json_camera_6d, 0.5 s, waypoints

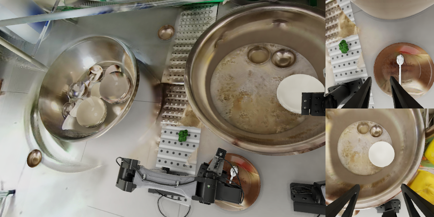R 499 -24 677, 31 -16 94, 95 1 -32, 92. L 206 242 867, 33 -12 94, 90 34 -27, 41. Camera 1059, -30 -32 -90
{"right": {"position": [0.499, -0.024, 0.677], "rotation": [-0.043, -0.987, -0.155, 0.949, 0.009, -0.317], "gripper": 0.092}, "left": {"position": [0.206, 0.242, 0.867], "rotation": [0.285, -0.933, -0.220, 0.901, 0.339, -0.270], "gripper": 0.041}}

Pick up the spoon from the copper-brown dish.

{"right": {"position": [0.499, -0.024, 0.677], "rotation": [-0.043, -0.987, -0.155, 0.949, 0.009, -0.317], "gripper": 0.092}, "left": {"position": [0.247, 0.346, 0.874], "rotation": [0.121, -0.877, -0.465, 0.874, 0.316, -0.368], "gripper": 0.034}}
